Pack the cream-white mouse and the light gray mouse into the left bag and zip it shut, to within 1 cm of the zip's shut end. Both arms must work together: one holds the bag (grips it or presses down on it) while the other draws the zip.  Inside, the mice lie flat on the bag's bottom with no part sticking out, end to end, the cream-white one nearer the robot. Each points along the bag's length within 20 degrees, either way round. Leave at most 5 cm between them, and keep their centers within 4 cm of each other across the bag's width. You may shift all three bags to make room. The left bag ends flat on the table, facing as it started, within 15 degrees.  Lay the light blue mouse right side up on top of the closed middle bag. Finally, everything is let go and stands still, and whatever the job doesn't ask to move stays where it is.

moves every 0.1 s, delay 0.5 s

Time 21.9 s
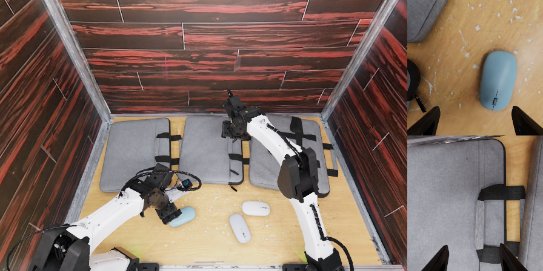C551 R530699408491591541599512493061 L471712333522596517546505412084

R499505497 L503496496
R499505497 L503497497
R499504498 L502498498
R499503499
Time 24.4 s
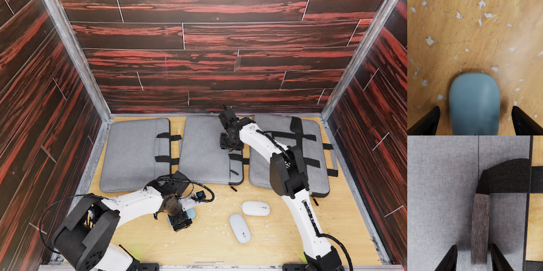C551 R528719410493594535599509494041 L479725332524597509539499408083

R504507500499500499490 L496504499500499502490
R503507499499500500490 L498502500500499501490
R501507498499500500490 L499501500500500501490
R501506498499500500490 L499500500500500500490
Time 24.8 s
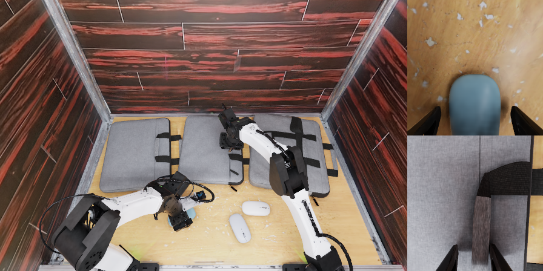C551 R527719411493593536599510495037 L479725332524597510539499408079

R500506498499499500490 L500500500500500500490
R498505497498499500491 L500500500500500500490
R498505497498499500492 L500500499500500500490
R498505497498499500495 L500500500500500500495
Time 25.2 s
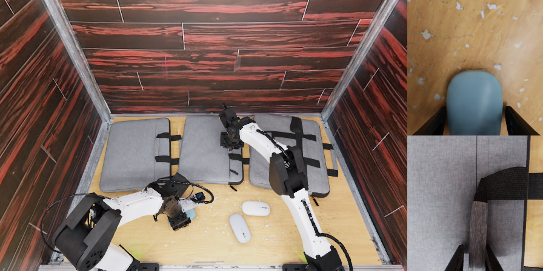C551 R529720412494593536599509495022 L478726331522597510541500409064

R498505497498499500495 L500500500500500500495
R498505497499499500505 L500500500500500500495
R498505497 L500500500500500500505
R498505497
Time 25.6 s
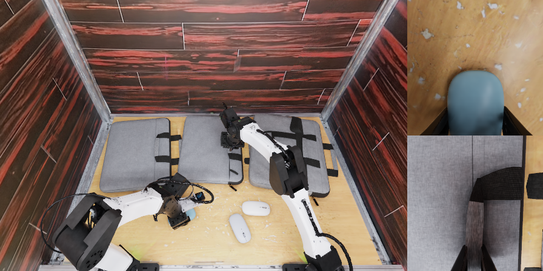C551 R529720412494593536599509495017 L478727331522597510541500409057

R499505497
R499505497
R499505497
R498505497
R499505497
R503501497 L500493500
R507498497 L500486500
R517498497 L500475500
R527497497 L501465502
R541497496 L507453509
R551497496 L509447512
R559497496497501497500 L517458521500498500500
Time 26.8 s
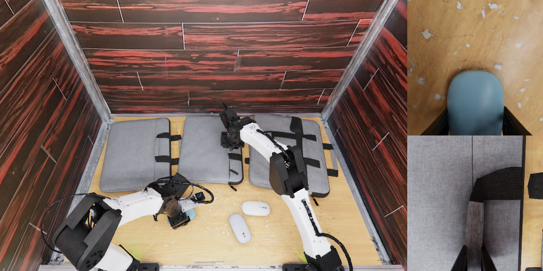C551 R529720412494593536599509495017 L478726331521597509541500409057

R563497495497501496500 L522471528499497500500
R565497494497501495500 L527487533497496501500
R565497492496501494500 L529495536497496502500
R560497491496501494500 L532495539499496501500
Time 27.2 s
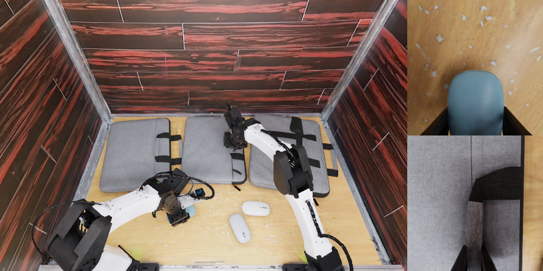C551 R534720413489592538599513497017 L479715333522597510541500409057

R554496491496500494500 L534493541501495499500
R545496489496500494500 L534492542501495499500
R538496489496501494500 L534493542501495499500
R529496488496502494500 L534493542501495500500
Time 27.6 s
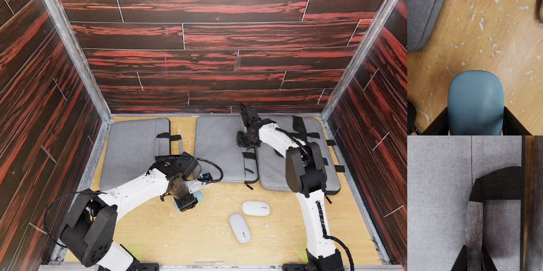C551 R549720414488592538599515496017 L487710344521597509544499410057

R523496488496502494500 L533494540500496500500
R521496488496502495500 L532495539500496500500
R521496488496502495500 L532495539500496500500
R521496488496502495500 L531496538499495501500
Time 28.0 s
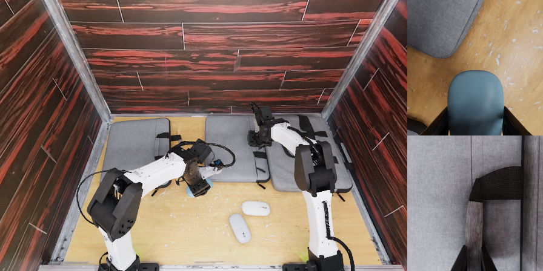C551 R558720415487592538599515498017 L498710358521597511548499412057

R521496488496502494500 L531496537499495501500
R521496488496502494528 L530499535498495501500
R521496488496502495528 L527503532498496502500
R521497487496503495518 L516512518497497503500
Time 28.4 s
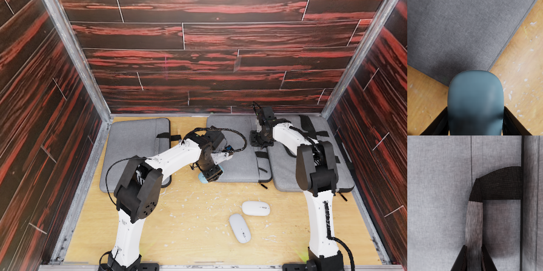C551 R559720415487592538599515498017 L509710372521597513552500415057

R516498488496503496500 L504520503496498503500
R506489489496502497500 L495522491495499504500
R502480490497502497500 L498519494498500502500
R500470490497502497500 L502511500
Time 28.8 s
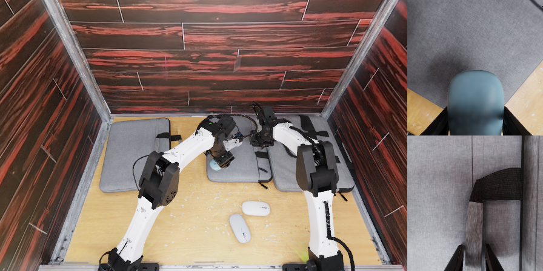C551 R560720415488592538599514499043 L521709388522596516556501417057

R497460492 L505504503503500498500
R494454497 L506497504503500498500
R492451501505501500500 L503497502
R490456504507501501500 L503497501
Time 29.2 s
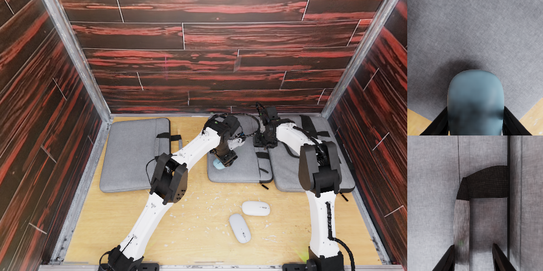C551 R564720413490593536599512497045 L521718388518598511557499418057

R489461507508500502500 L503497501
R488464511509500502500 L503496501502501499520
R488466513510500503500 L503497501501501499520
R487466514510500503500 L503496501501501499513
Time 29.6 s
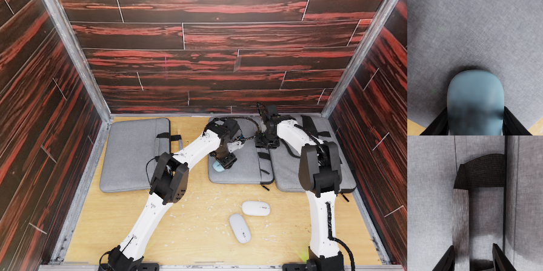C551 R565717409494596528600508495045 L522720388518598512558499418057

R487467514510500503500 L502495501
R488469514510500503500 L502487501
R489475511508500503500 L502480501
R491486507505500503500 L502472501
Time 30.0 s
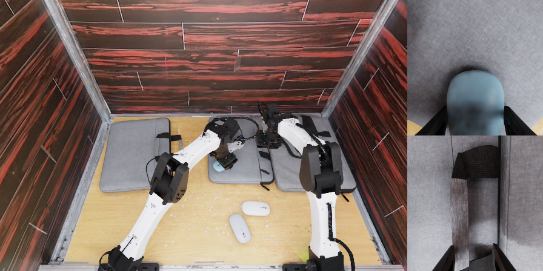C551 R566715407495596526600506495045 L522720388519597512558499418075

R495497505503500502500 L500471499
R498504502 L497478496
R498505501 L495489493496500503500
R499506499 L477500493494500505500
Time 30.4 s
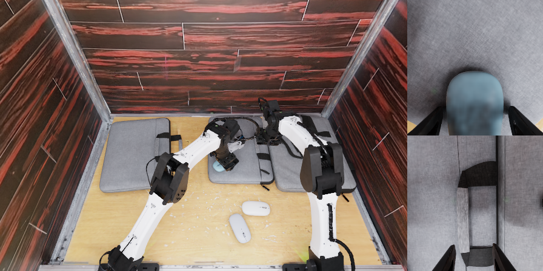C551 R565708409494594532600508495045 L523718389519597513558500418076

R499506498 L460504496493500505500
R492500483 L437497502495500504500
R485492469 L422476514
R471481449 L418466522504489494500
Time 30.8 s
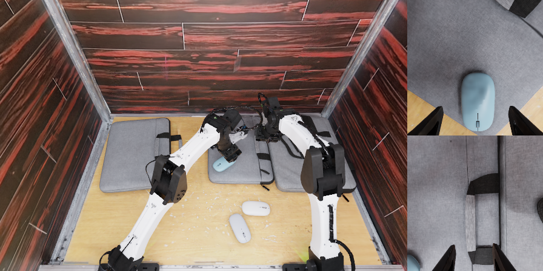C551 R564705411494593536599509494045 L525704391524595519558502418076

R461468440 L422468524506480491500
R453471438503501503500 L426483519504470489495
R449482440502502505500 L429494518503463487495
R448498443500504506500 L429499519502458486492
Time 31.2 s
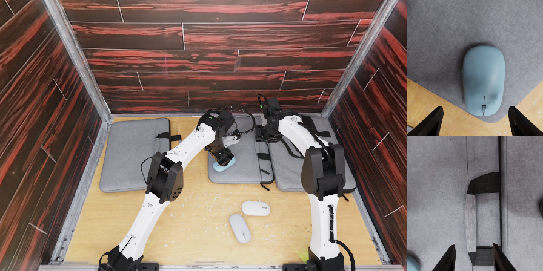C551 R562708406494594533599509494045 L508710389515599508559498419076

R447507444499505506500 L427496522503455486495
R445508445499506507495 L426493524504453486493
R444504447500506507495 L426492522505453486495
R443501449501507508494 L439492518504460487500
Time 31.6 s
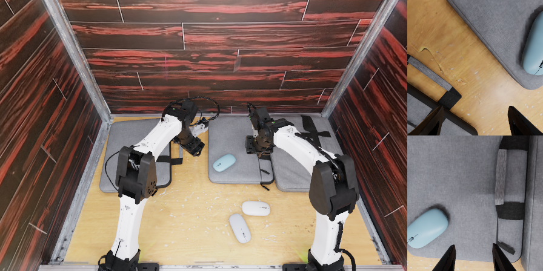C551 R545698385488593534599513500045 L480703394518597516579496438072

R444501449502507508500 L452493515504467489500
R455502459501508507500 L476492510503480492500
R466502469501508505500 L493493505502489494500
R484500488502508503500 L502493502502496496500
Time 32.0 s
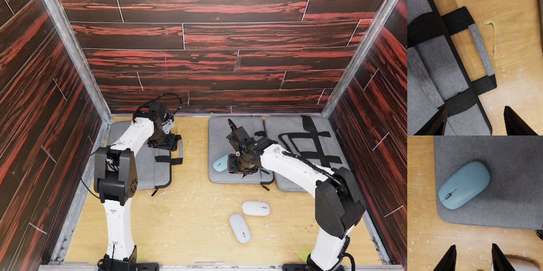C551 R525701364482593531598519501041 L453705400517595526598487482063

R496501500502507501500 L502494501502498497500
R503502507502506499500 L501494500
R504503506502504498500 L501494499
R505503505502503498500 L501494500
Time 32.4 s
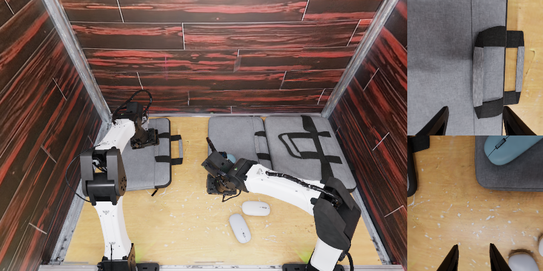C551 R506701346474592530596527501038 L440705403515593532598481509063

R505503505502502497500 L500495500
R504503504501501497500 L500497500
R503503503
R502503501
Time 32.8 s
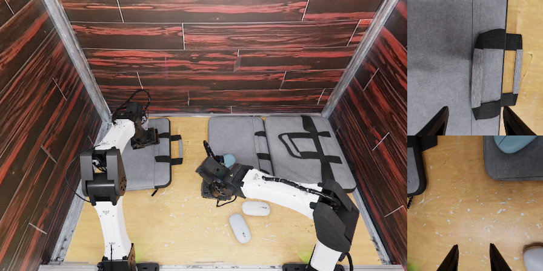C551 R504701345473591532595529496038 L441705403516593533597479511063

R502503500
R501503500
R501503500
R500503500
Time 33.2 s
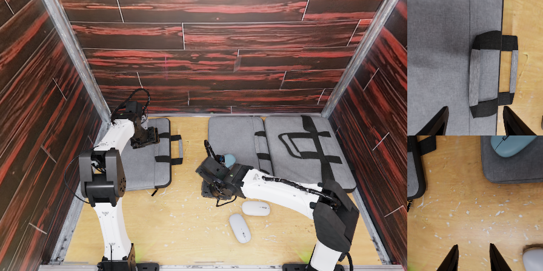C551 R505701346475591534596529495038 L441703403517592534597478510063

hold
hold
R498497500
R498497500
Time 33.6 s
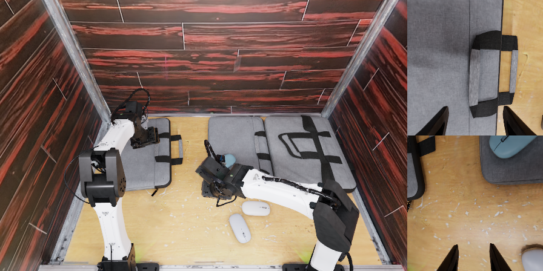C551 R505701346475591534596528495038 L441703403517592534597478510063

R498498500
hold
hold
hold
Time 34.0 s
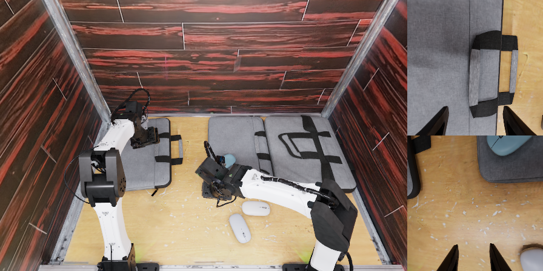C551 R506702346477591533596526495038 L441703403517592534597478510063

L501515508500500500478
L502529516500500500478
L503539522499500500489
L504549523
L505543521
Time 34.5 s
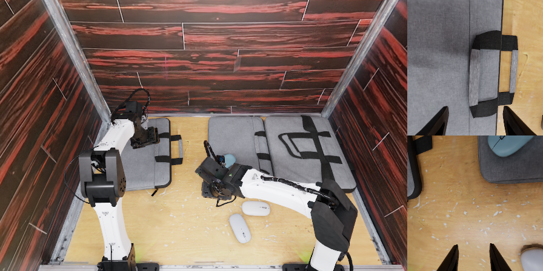C551 R505702346476591533596527495038 L441703403517592534597478510063

L506530520
L505517519503500501500
L504513517504500501500
L502513513
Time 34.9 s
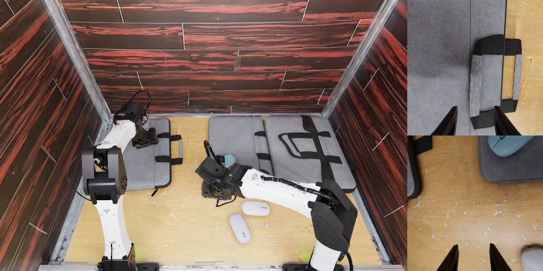C551 R505702346476591533596527495038 L441712406517593532597478511041

L501512509
L500513506
L500513504
L500513504498500501460
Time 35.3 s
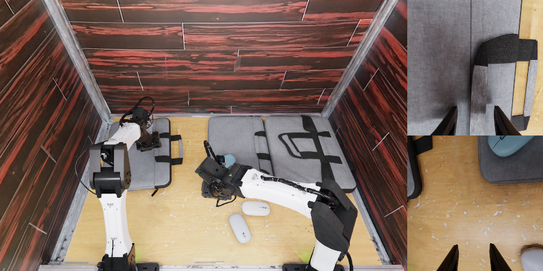C551 R505702346476591533596527495038 L443718410518593533597478510041

L500513503498500501460
L500510503498500501483
L500509501498500500483
L500509499498500500483
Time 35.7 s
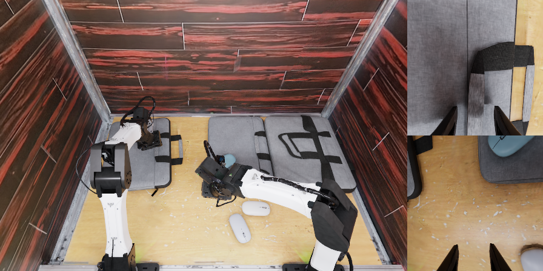C551 R505702346476591533596527495038 L443718411518592535597477510041

L500509498
L500508498
L500508498
L500508498
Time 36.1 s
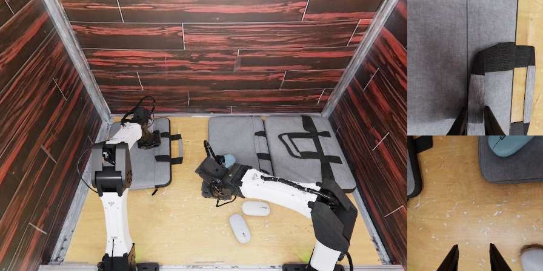C551 R505702346476591533596527495038 L443719412518592535597478510019

L500508497
L500508497
L500508497
L500509497
R486503498 L502504496
R472506495 L503500494
R451512491 L506499491
R439520485 L509499487
R436525485499503498500 L513498482
R439527486500505497500 L517498478
R444530489500506496500 L519497474
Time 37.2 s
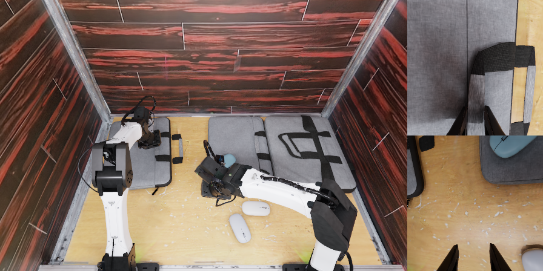C551 R502701346475591534596528496038 L443719413518592535597478510019

R446533490500506496500 L519495472497500499490
R459532492500505495500 L518495472497499499490
R472530493499505494500 L517494472497499498490
R492522495499505493500 L515494475497499498490
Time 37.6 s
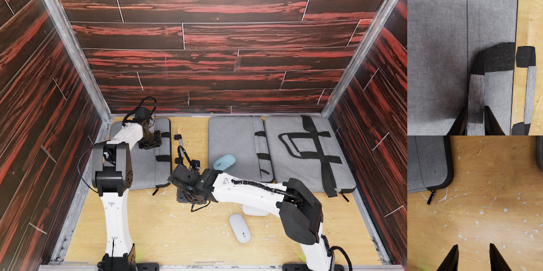C551 R477706342471590532595531500038 L445719411516592536597479510019

R504514498500505493500 L513495476497499498490
R512511498500504493500 L510495479497499498490
R511510498500503494500 L508495481497499498490
R509510498500503495500 L506496484497499498490
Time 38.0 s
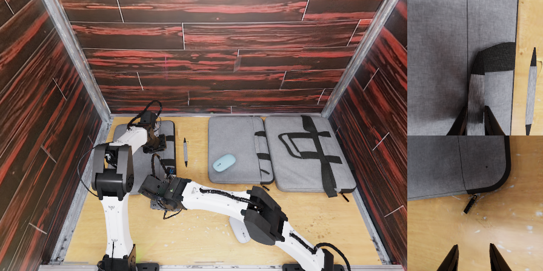C551 R457714340470589533595532499038 L450719406516592536598480509019

R508510499501503496500 L504497486497499498490
R506509499501502496500 L503498487497499498490
R505509498500501497500 L503499487497499498490
R504509498500500497500 L503500487497499498490
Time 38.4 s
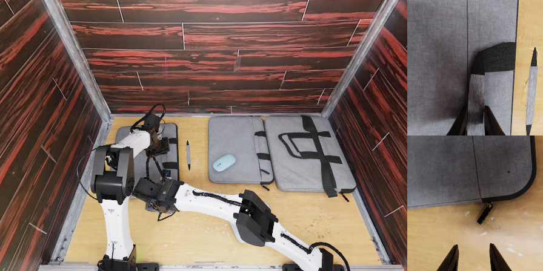C551 R456715339472590533595531497038 L453720403515592536598480509019

R503507499 L503501487497499498490
R502505499 L503501487497499497490
R502504499 L503501487496499497490
R501502499 L503501487496499497490
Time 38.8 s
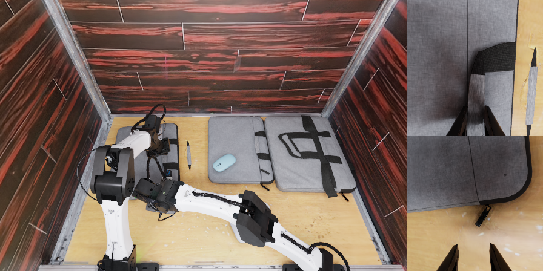C551 R457715339475590534596529495038 L453720403515592537598480509019

L503501487496499497490
R498498500 L503501487496499497490
R498498500 L503501488496499497490
R498498500 L503501488496499497490
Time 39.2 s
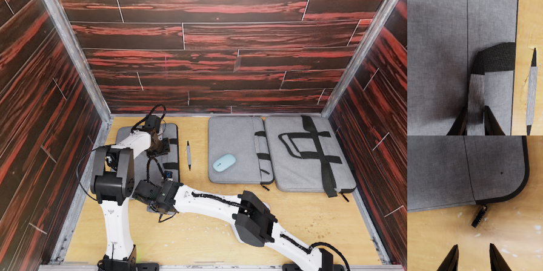C551 R458717339476591534596527495038 L453720403515592537598480509019

R498498501 L503501488496499498490
R498498501 L503501489496499498490
R498498501 L503500492497499498490
R498498501 L503500493497499498490
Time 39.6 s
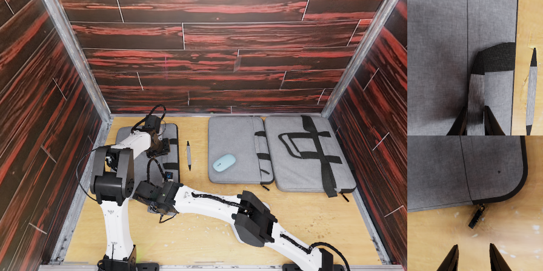C551 R459718339477591534596526495038 L453719402515592537598480509019

R498498500 L502500494497499498490
R498498501 L502500495497499498490
R498498501 L502500495497500498490
R498498500 L502500495498500498490
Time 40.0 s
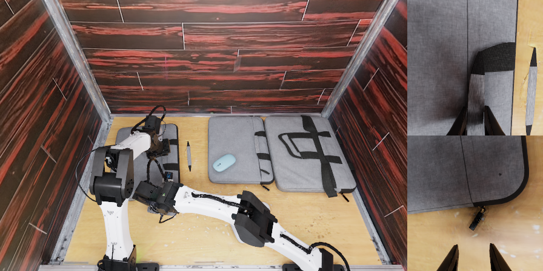C551 R459718339477591534596526495038 L453719401515592537598480509019

R498498500 L501500496
R499498501 L501500498
R499498500
hold
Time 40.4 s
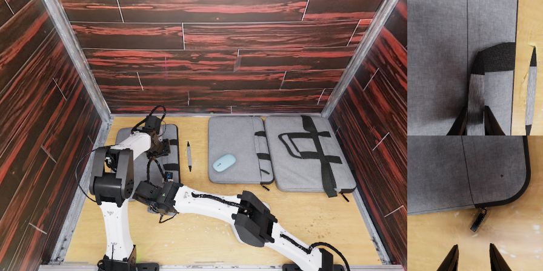C551 R459718339477591534596526495038 L453719401515592537597480510019

hold
hold
R499500507
R499502513
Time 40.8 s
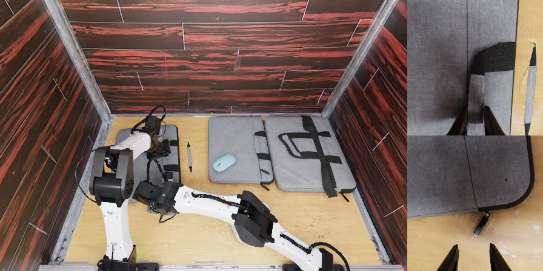C551 R458718339477591534596527495038 L454719400516592535597479510019

R500505512
R503510508
R505513507
R505513505
R505516505
R506519504
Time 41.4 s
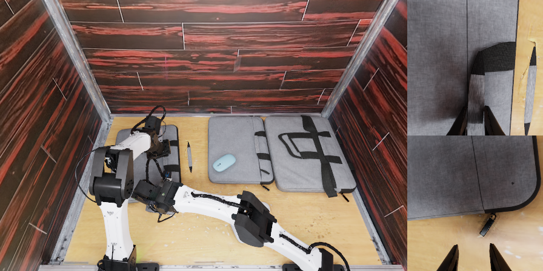C551 R456716340474590535596529496038 L454719399517592535597479511019

R507522504498501498500
R507522504498501498500
R506520504498501498500
R506520504498501498500
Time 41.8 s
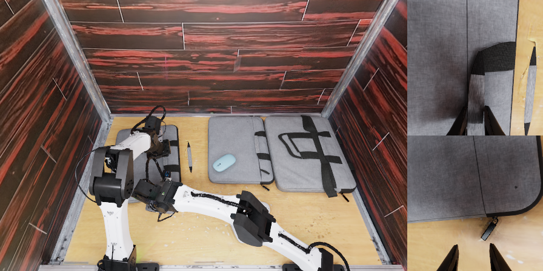C551 R456717341474590535596529496038 L454719399517592535597478511019

R507520504498501497500
R508519503498501497500
R508517503498501497500
R508514503498501498500
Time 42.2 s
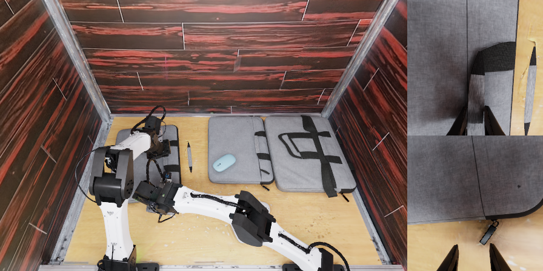C551 R456721341474590535596529496038 L454719399517592535597478511019

R508513503498501498500
R508512503498501497500
R508510503498501498500
R507508503
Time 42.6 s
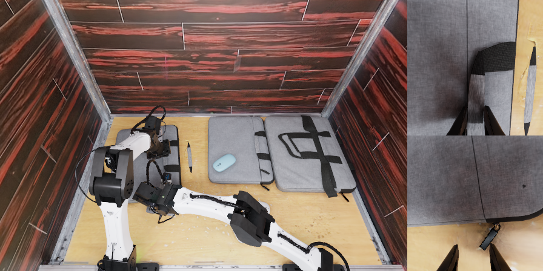C551 R456723341474590535596529496038 L454719399517592535597478511019

R505507501
R502502500
hold
hold
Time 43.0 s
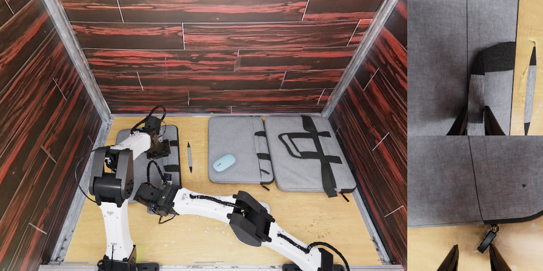C551 R456724341475590535596529496038 L454719399517592535597478511019

R503500497
R507499496
R510499495
R513500495
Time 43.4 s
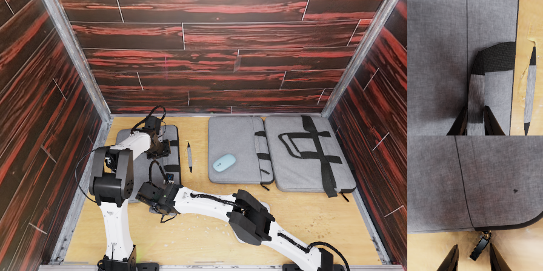C551 R458726342476591534596527495038 L454719399517592534597478510019

R511500496
R511500496498499497500
R509500496498499496486
R508500496498499496486
R507499496498500497469
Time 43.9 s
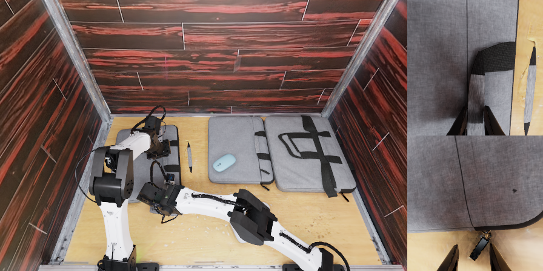C551 R458726342473590535595530495038 L454719399517592534597478510019

R505498497499500498476
R503498498500500499488
R501498499500500500490
R501498499500500500491
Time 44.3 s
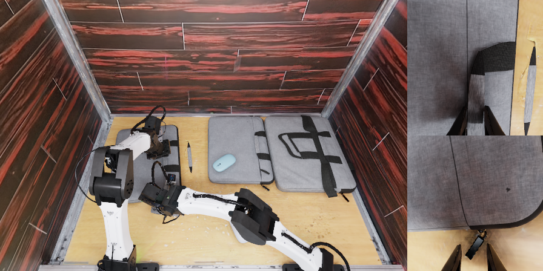C551 R460726341474590535596529495025 L454719399517592534597478510019

R501498499500500500491
R501498499
R501498499
R501498499
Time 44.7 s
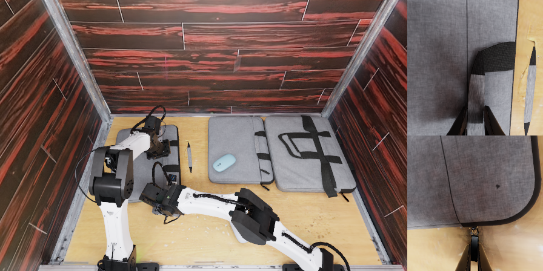C551 R461726341476591534596527495010 L454719399517592535597478510019

R501498499
R500498499
R500498500
R500498500
R500498500
R500498500
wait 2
R500498500
R500498500
R499498500
R499498500
R499498501
R499498501
R499498501
R499498500
R499498500
R499498501
R499498501
R499498501
